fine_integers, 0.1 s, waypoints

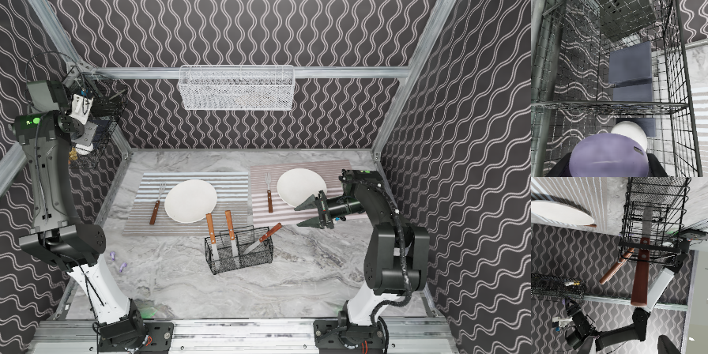R 275 -167 207, -4 92 -40, -98 -11 -14, 43. L 468 471 377, 66 41 -63, 2 -85 -53, 49. Camera -116 -58 888, 62 -1 -78, -1 -100 0
27540,-16664,20665,-16297,13313,9250,4282,46777,47086,37658,-24350,2331,-9302,4893

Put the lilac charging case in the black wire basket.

25837,-15999,19933,-15552,14507,11098,4226,47801,48142,37582,-24016,2379,-9708,4301
